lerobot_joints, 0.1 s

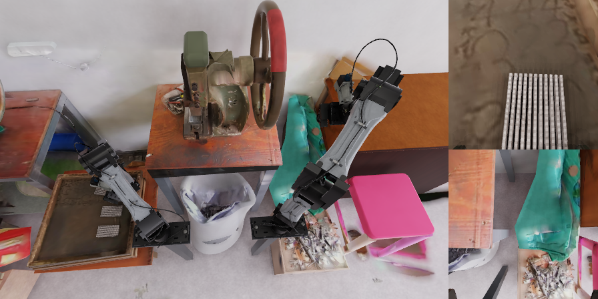R joints -41 89 110 -89 -18 -36, 268 -382 314, 47 0 -88, -1 -100 -1, 92. L joints 37 139 35 55 -34 -32, 228 512 -120, 9 77 -63, 99 -13 -2, 74. Camera -175 2 919, 50 -3 -87, -6 -100 0
{"right_j1.pos": -40.8, "right_j2.pos": 88.6, "right_j3.pos": 109.8, "right_j4.pos": -88.9, "right_j5.pos": -18.0, "right_j6.pos": -36.2, "right_grip.pos": 100, "left_j1.pos": 37.1, "left_j2.pos": 139.2, "left_j3.pos": 35.4, "left_j4.pos": 54.6, "left_j5.pos": -33.7, "left_j6.pos": -31.7, "left_grip.pos": 81}

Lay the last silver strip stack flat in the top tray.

{"right_j1.pos": -40.8, "right_j2.pos": 88.6, "right_j3.pos": 109.8, "right_j4.pos": -88.9, "right_j5.pos": -18.0, "right_j6.pos": -36.2, "right_grip.pos": 100, "left_j1.pos": 37.3, "left_j2.pos": 136.2, "left_j3.pos": 34.5, "left_j4.pos": 53.1, "left_j5.pos": -33.8, "left_j6.pos": -31.7, "left_grip.pos": 81}
